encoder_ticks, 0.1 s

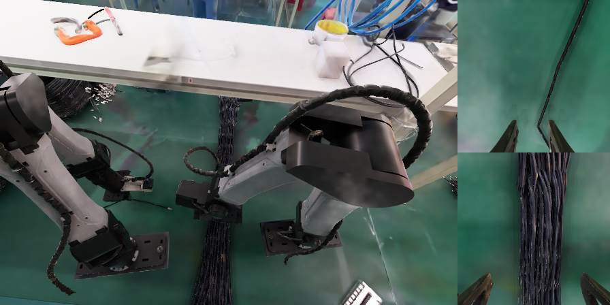R joints 71 99 36 -23 7 82, 95 -10 97, 14 1 -99, -17 -98 -3, 93. L joints 22 116 33 -9 7 115, 211 293 30, 2 -13 -99, -100 5 -3, 34. Camera -76 11 714, 53 -11 -84, -11 -99 6
2861,3177,2454,1784,2132,2976,93,2297,3370,2427,1950,2129,3358,34

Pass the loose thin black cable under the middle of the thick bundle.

2868,3184,2448,1773,2137,2987,93,2295,3377,2424,1932,2132,3366,34
